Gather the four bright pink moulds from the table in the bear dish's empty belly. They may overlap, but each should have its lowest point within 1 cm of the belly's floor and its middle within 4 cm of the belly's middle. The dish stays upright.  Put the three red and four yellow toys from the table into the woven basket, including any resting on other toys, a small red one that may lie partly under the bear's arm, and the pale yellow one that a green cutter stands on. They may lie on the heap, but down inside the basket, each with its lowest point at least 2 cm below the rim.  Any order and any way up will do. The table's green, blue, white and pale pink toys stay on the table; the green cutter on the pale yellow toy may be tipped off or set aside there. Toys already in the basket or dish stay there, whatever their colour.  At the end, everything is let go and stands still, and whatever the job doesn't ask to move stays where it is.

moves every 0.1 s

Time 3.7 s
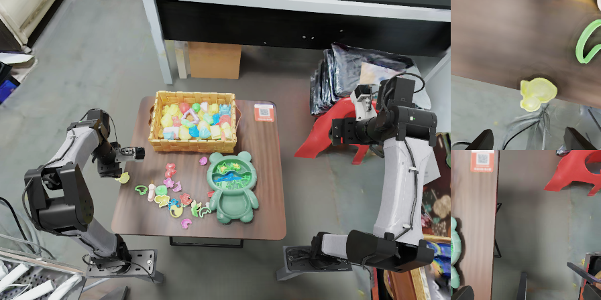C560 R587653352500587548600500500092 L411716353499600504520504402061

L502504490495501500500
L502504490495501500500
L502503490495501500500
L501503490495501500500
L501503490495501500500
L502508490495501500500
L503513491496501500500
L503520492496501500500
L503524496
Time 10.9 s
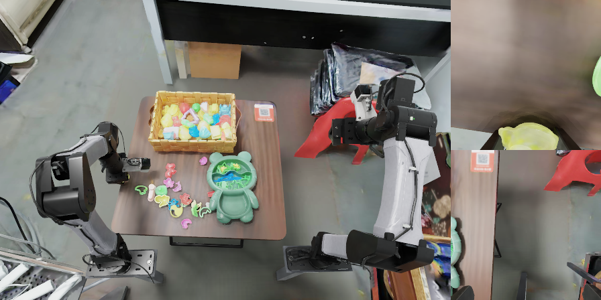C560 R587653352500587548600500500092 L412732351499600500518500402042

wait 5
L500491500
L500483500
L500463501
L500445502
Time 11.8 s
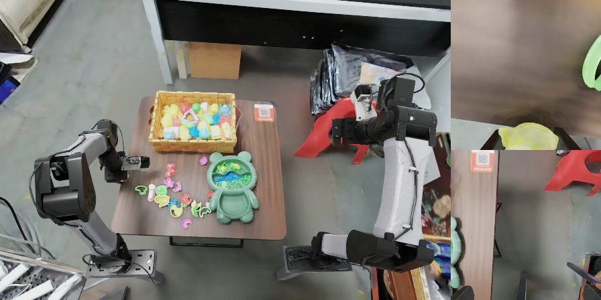C560 R587653352500587548600500500092 L412727351499600499518499402042

L506429508503497500500
L511424510503495499500
L524435520503489497500
L533448527504484495500
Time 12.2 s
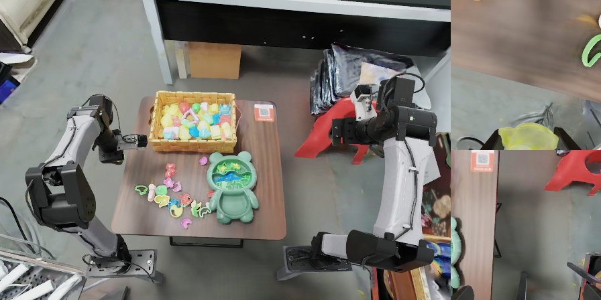C560 R587653352500587548600500500092 L415703361498600509522509403042

L542465538505478493500
L547482546505475491500
L549496553506473489500
L550500558508471488500
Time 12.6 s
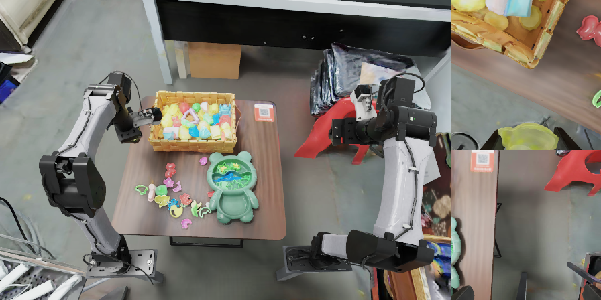C560 R587653352500587548600500500092 L429695376501599516541515410042

L549502563510471486500
L550503569513471485500
L550508571514471485500
L551511575515472484500
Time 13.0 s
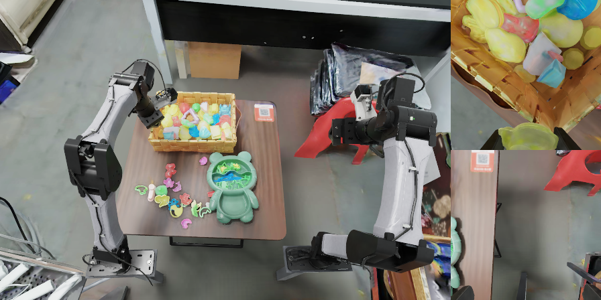C560 R587653352500587548600500500092 L444697394504597525564516425042

L551516576515473483500
L549521577516473483500
L542530568515476484500
L536537561514479486500
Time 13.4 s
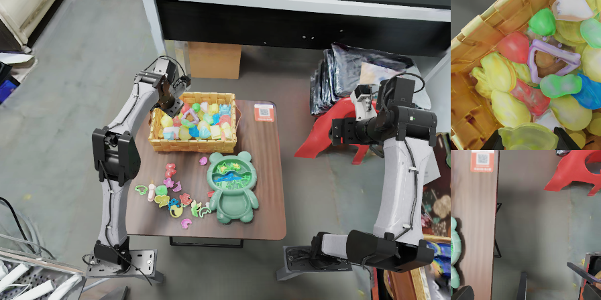C560 R587653352500587548600500500092 L458706411509594534581513442042

L525537547512485489500
L516534539512490492500
L509521530511494494500
L505516523509496496500
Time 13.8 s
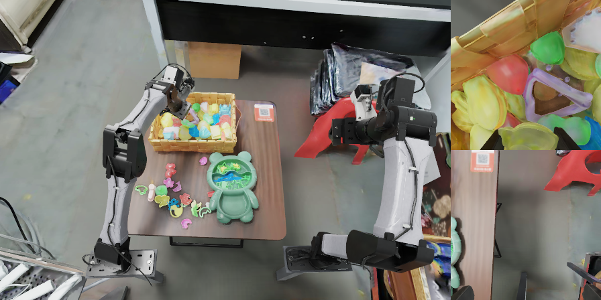C560 R587653352500587548600500500092 L462716418511591539586510451042

L504511520508497497500
L503510517507498498500
L503510514506498498500
L502509513505499499500
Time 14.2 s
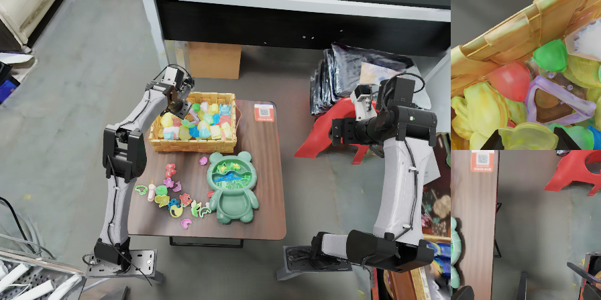C560 R587653352500587548600500500092 L463717419512591541587510452042

L502508513505499499500
L502506513505499499500
L503507513505499499500
L503506513505499499500
L503506513505499499500
L503506513505499499500
L503506513505499499500
L503506513505499499500
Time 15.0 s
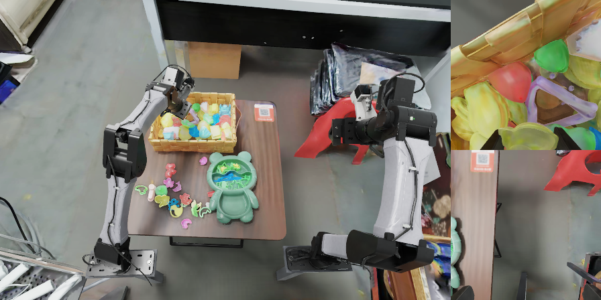C560 R587653352500587548600500500092 L463717419511590541587511452042

L503506512505499499500
L502504510504500499500
L502502506503500499500
L502501504
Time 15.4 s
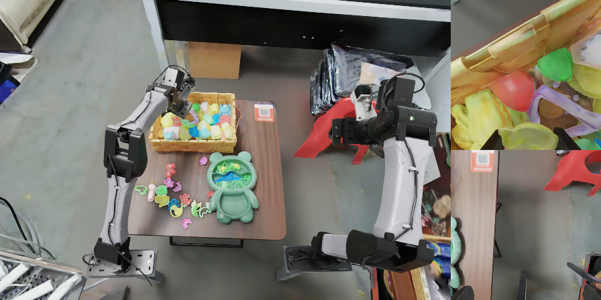C560 R587653352500587548600500500092 L463718421512589544587512453042

L501502503
L501502503
L501502502
L501501503
L501501503
L501501503
L501501503
L501501502
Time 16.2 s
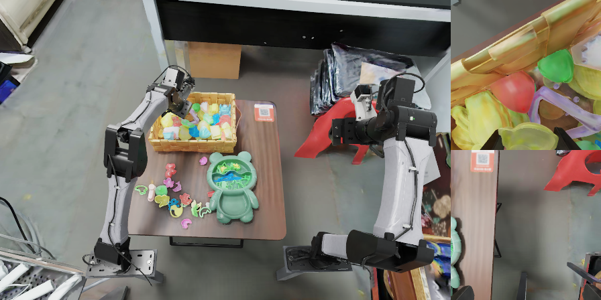C560 R587653352500587548600500500092 L463718422512589544587512453042

L501501502
L500502501
L500502501
L500502500
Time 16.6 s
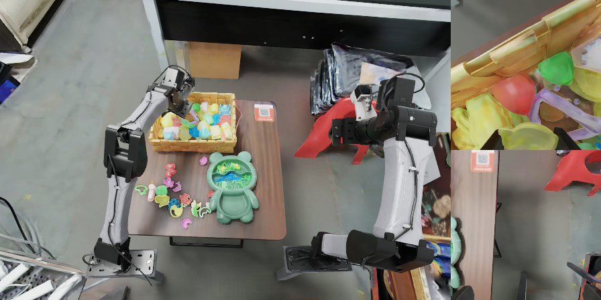C560 R587653352500587548600500500092 L463718422512589545587512453042

hold
L500502500500500500521
L500502500500500500521
L500502500500500500513
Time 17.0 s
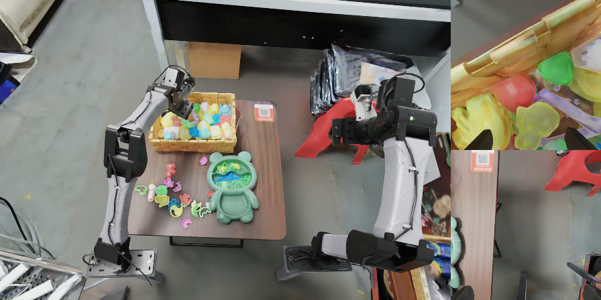C560 R587653352500587548600500500092 L463718422512589545587512453062

hold
hold
L500502500
L500493500
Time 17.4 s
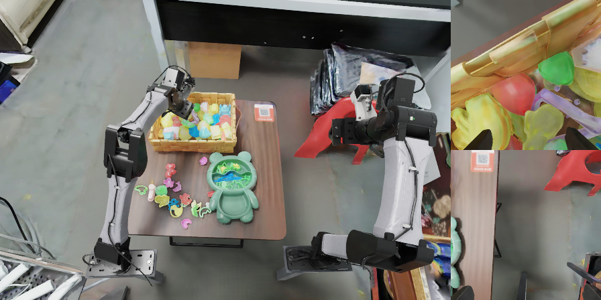C560 R587653352500587548600500500092 L463718422512589545587512453063

L500485500
L500464497499499499500
L499444493498498499500
L495439470494490496500
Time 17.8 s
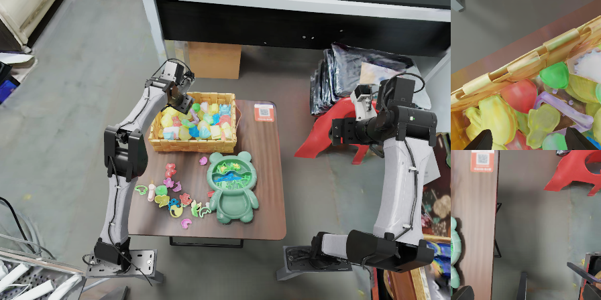C560 R587653352500587548600500500092 L464709424513587547588512455063

L491447445488483494500
L486467418481477493500
L486466409483472492500
L485469409486468491500
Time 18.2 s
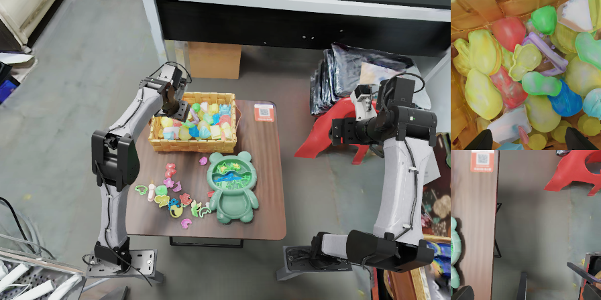C560 R587653352500587548600500500092 L461705401509594532596500473063

L485474413488466491500
L485484416488465493500
L485492416487464494500
L485498416487464495500
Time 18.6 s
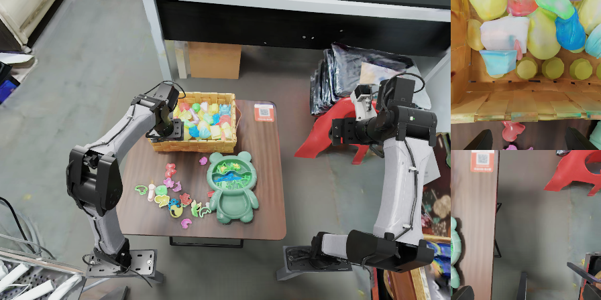C560 R587653352500587548600500500092 L458705375506598520600493506063

L484500415487464496500
L484502417488464498500
L485504417488464499500
L485509421488466500500
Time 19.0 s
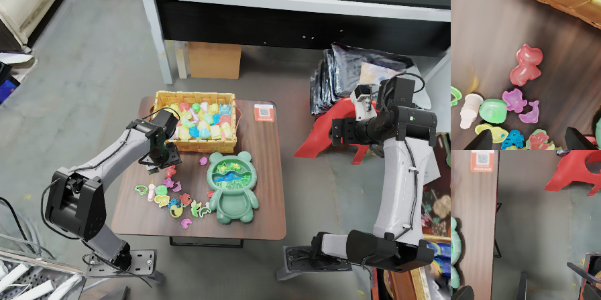C560 R587653352500587548600500500092 L454710350503600509592494539063

L485513425489467501500
L487515441491473501500
L490516455493478501500
L495510475497485499500
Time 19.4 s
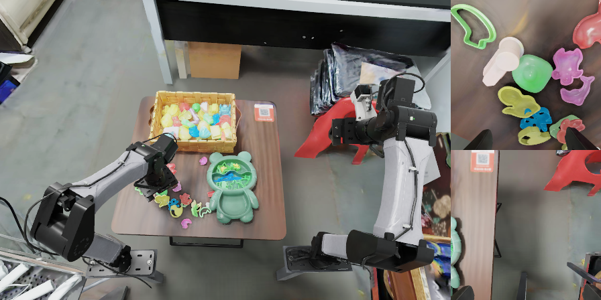C560 R587653352500587548600500500092 L450718332498600498580503560063

L498505488500491498500
L501497496501495497500
L502493497501498497500
L501492495
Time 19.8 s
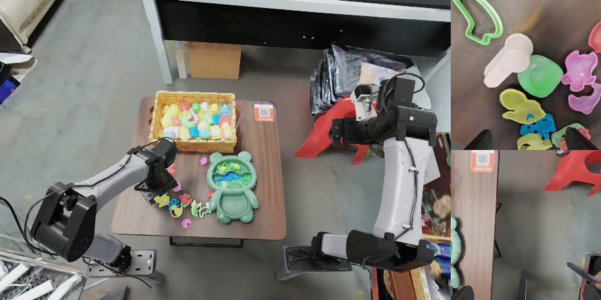C560 R587653352500587548600500500092 L450721332499600499576502565063

L500492493
L499492493
L499492492
L499492492
L499492492
L499492492
L499492492
L499492492
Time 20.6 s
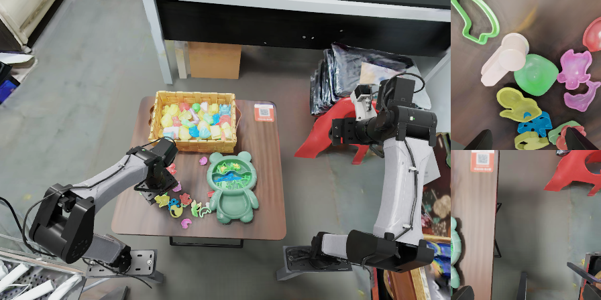C560 R587653352500587548600500500092 L451720332501600500576499565063

L498495492
L497497492
L497499493
L497499493
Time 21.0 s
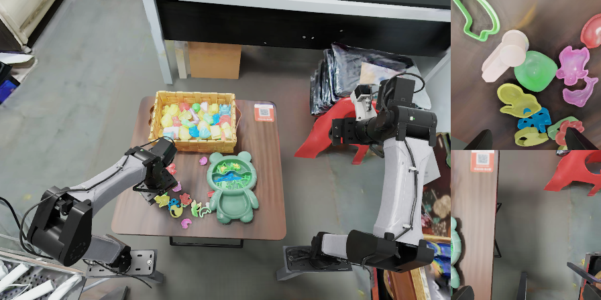C560 R587653352500587548600500500092 L451719332501600501576499565063

L497499494
L497499494
L497499494
L497499494
L497499494
L497499495
L498499496
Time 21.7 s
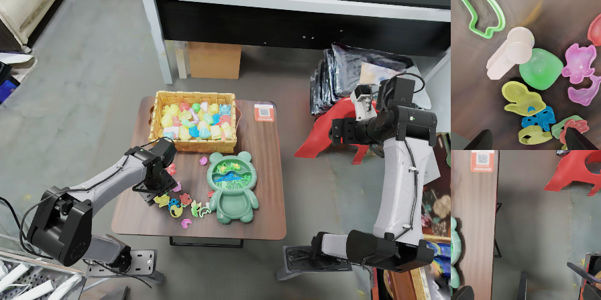C560 R587653352500587548600500500092 L451719330501600499576500565063

L499499498
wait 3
L499506499500498500500
L499512499500496500500
L499521499501494500500
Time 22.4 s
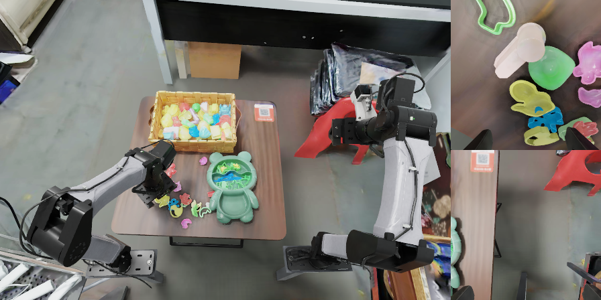C560 R587653352500587548600500500092 L449721328499600496575503566063

L501526503502492499500
L503527507503493499500
L505527510504495498500
L505523511503497498500
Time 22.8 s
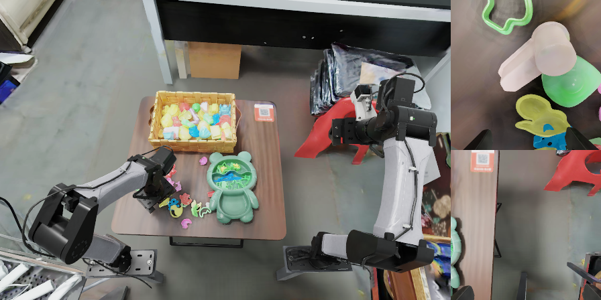C560 R587653352500587548600500500092 L449727327499600496571503571063

L505519510503498499500
L505513510503499499500
L504509509
L503508507
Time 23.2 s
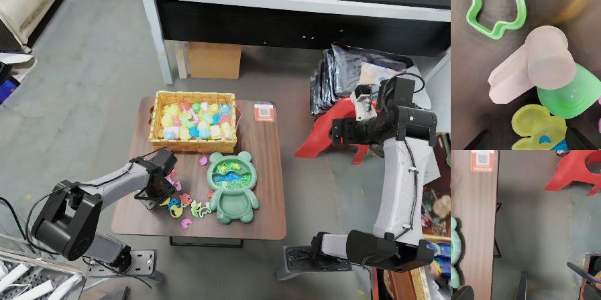C560 R587653352500587548600500500092 L449729328500600498570501571063

L503507506
L502507505
L502507504
L502507504
L502507505
L502507504
L502507504
L502507504
L502507505
L502507505
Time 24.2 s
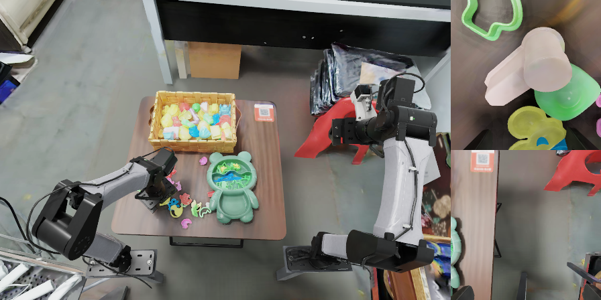C560 R587653352500587548600500500092 L449730328501600498570501572063

L501506504
L501505503
L501504503
L501504503
L501504503
L501504503
L501504503
L501504503
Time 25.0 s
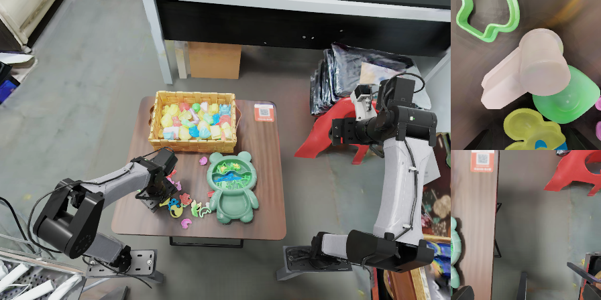C560 R587653352500587548600500500092 L450731329501600498570501572063

L501504502
L500502502
hold
hold
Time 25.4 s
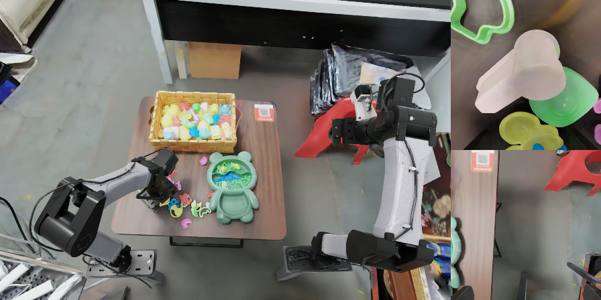C560 R587653352500587548600500500092 L450731329501600498570500572063

L499501500500500500495
L499501500500500500495
L499501500500500500494
L499501500500500500494
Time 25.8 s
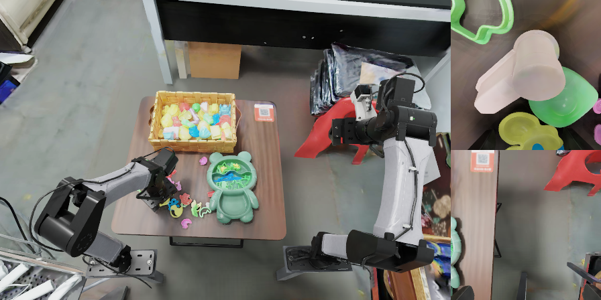C560 R587653352500587548600500500092 L450731329501600499570500572056

L499500500500500500494
L499500500500500500494
L499500500500500500494
L499500500500500500494
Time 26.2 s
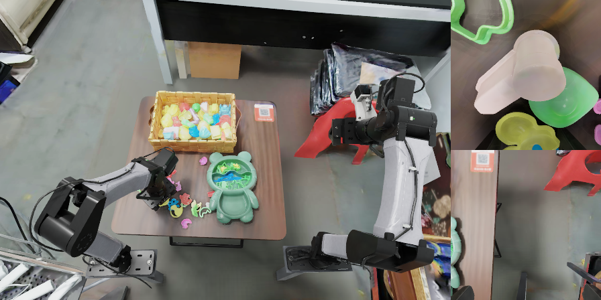C560 R587653352500587548600500500092 L450731329501600499570500572048

L499500500500500500494
L499500500500500500494
L499500500500500500495
L499500500500500501495
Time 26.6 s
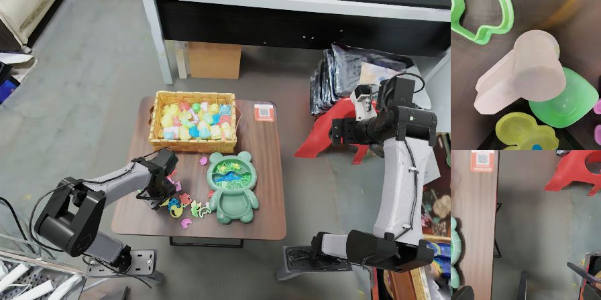C560 R587653352500587548600500500092 L450731329501600499570500572047

L500500500500500500507
hold
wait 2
L500492500
L500484500
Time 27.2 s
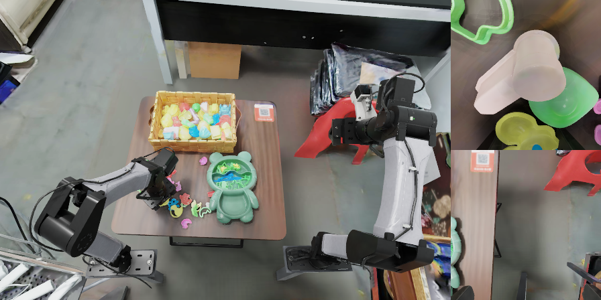C560 R587653352500587548600500500092 L450731329501600499570500572047

L500463501500501500500
L501443503
L506429521504509499500
L508428531505516499500
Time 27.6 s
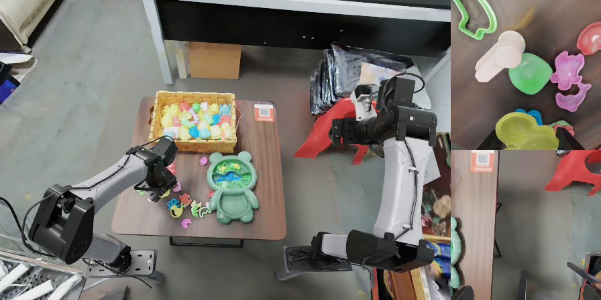C560 R587653352500587548600500500092 L453716335503600503572495569047

L509442544506525501500
L510457552507531502500
L511472559507536505500
L513477565510539505500
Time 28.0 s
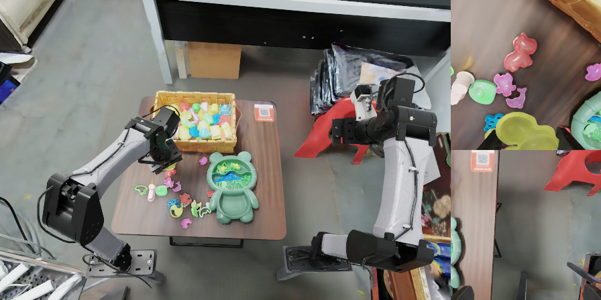C560 R587653352500587548600500500092 L459703354507599512587488547047

L515479571513540505500
L516480575515541505500
L518484578517541507500
L519487580518541508500
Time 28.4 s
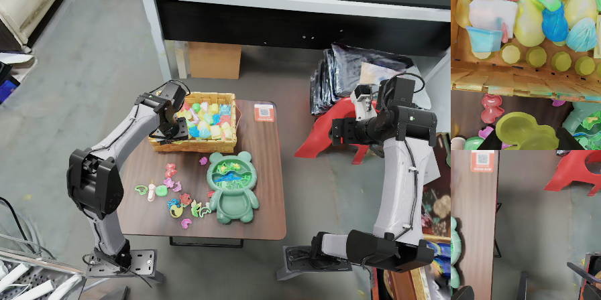C560 R587653352500587548600500500092 L465699377510597521599488510047

L520492580519541509500
L520494584521540509500
L519501585522539510500
L519506585523538510500
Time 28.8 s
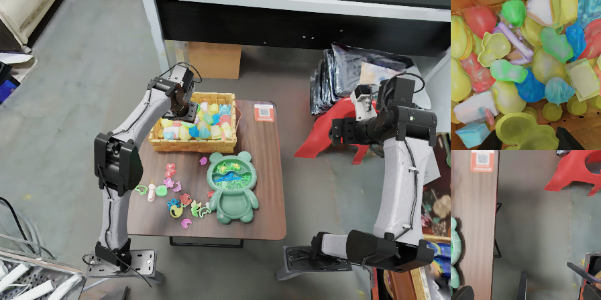C560 R587653352500587548600500500092 L472701401513594532596496472047

L516520573521533510500
L514532562519528509500
L509535542514519506500
L507530532513512503500
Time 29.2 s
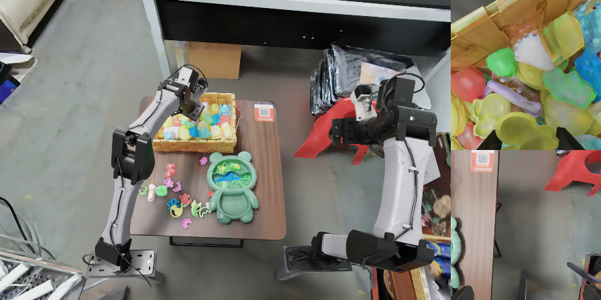C560 R587653352500587548600500500092 L475715414515592537586507449047

L504515525512507501500
L502508520510504500500
L502497519509502499500
L501495517508501499500
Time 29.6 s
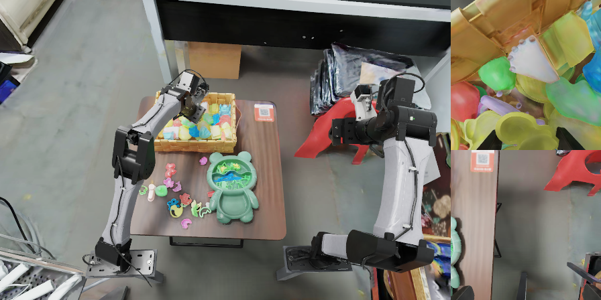C560 R587653352500587548600500500092 L476719417516590540584509446047

L500495514507501500500
L500496512506501500500
L499496512505501500500
L499496511505501500500
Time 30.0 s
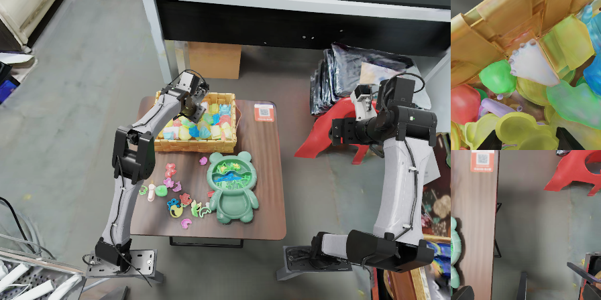C560 R587653352500587548600500500092 L476719417516590541584510446047

L499495512505501500500
L499495512505501500500
L499495511505501500500
L499495511505501500500
L499495512505500500500
L499495512505500500500
L499495512505500500500
L499495512505500500500
L499495512505500500500
L499495511505500500500
L500496509504501500500
L501497507503501500500
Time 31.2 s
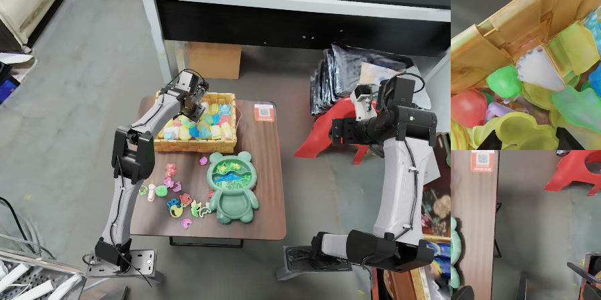C560 R587653352500587548600500500092 L476719419516589543584511446047

L501498505
L501498504
L501498504
L501498504
L501498504
L501498504
L501498504
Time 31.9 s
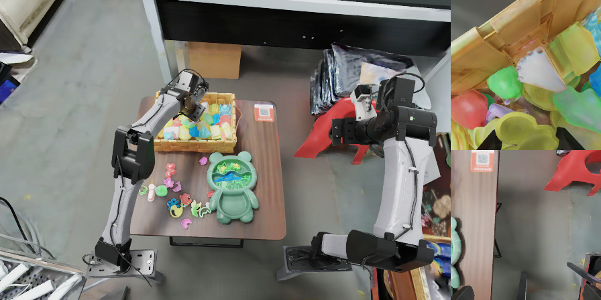C560 R587653352500587548600500500092 L476719419516588544583512446047

L501498504501500499514
L501498504501500499512
L501498503501500499507
L501498502
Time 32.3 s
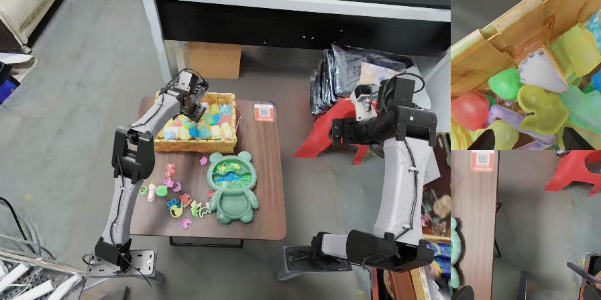C560 R587653352500587548600500500092 L476719419516588544583512446059

L502499502
L502498502
L502490502
L502481502
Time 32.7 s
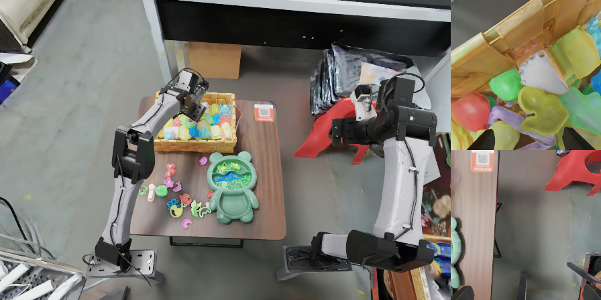C560 R587653352500587548600500500092 L476717420516588545583512446059

L500463493499499499500
L498451481496498500500
L493455451490494500500
L490457427486490499500
